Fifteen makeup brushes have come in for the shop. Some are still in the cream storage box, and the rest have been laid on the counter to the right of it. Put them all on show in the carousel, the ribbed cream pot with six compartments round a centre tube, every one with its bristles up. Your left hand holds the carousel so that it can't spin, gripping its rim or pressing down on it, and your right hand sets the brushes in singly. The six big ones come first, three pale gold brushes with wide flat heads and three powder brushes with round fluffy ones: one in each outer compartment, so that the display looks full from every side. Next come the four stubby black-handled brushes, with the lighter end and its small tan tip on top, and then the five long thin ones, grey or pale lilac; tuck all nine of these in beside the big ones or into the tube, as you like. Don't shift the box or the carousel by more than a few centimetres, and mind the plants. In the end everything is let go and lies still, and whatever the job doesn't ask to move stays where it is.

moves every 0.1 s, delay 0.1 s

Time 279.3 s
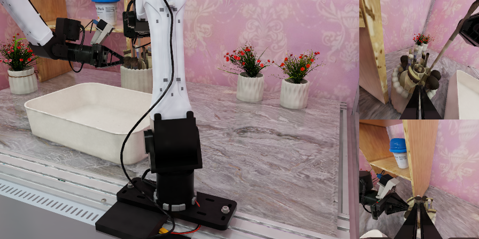C522 R468536510478519596597500522006 L454560518599515503508469405004

R502534503 L499514498495500503500
R502531502 L499514498495500503500
R502534502 L499514497495500503500
R503534501 L499514497495500503500
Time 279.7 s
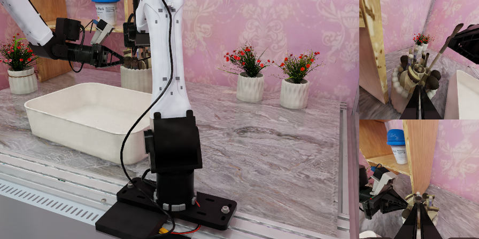C522 R467541511478517596597500522006 L454560518599515503508469405004

R503531500 L499514497495500503500
R503527499 L499514498495500503500
R503527499 L499514498495500503500
R503530499497502499495 L499514497495500503500
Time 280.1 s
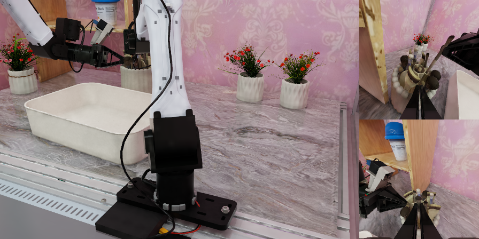C522 R467545511478516596597500522006 L454560518599515503508469405004

R503531499496502499495 L499514497495500503500
R503531498496502499495 L499514497495500503500
R503529498496501499495 L499514498495500503500
R503527498496501499495 L499514498495500503500
